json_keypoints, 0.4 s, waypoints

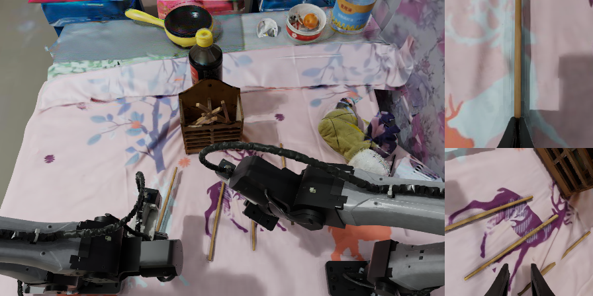R 150 -63 95, 39 25 -89, 83 -51 22, 25. L 74 155 28, 41 -9 -91, -19 -98 1, 6. Camera -89 -3 733, 48 1 -87, 1 -100 -1
{"right": {"points": [103.4, -92.8, 201.4, 131.2, -51.4, 89.9, 168.8, -74.5, 99.9]}, "left": {"points": [24.6, 165.8, 136.9, 71.5, 142.1, 28.2, 76.3, 167.4, 27.9]}}

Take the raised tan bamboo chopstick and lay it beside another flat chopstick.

{"right": {"points": [117.7, -100.7, 226.8, 128.7, -52.7, 114.9, 172.9, -53.4, 128.5]}, "left": {"points": [70.6, 157.6, 185.5, 93.0, 118.9, 73.7, 104.0, 135.6, 71.9]}}
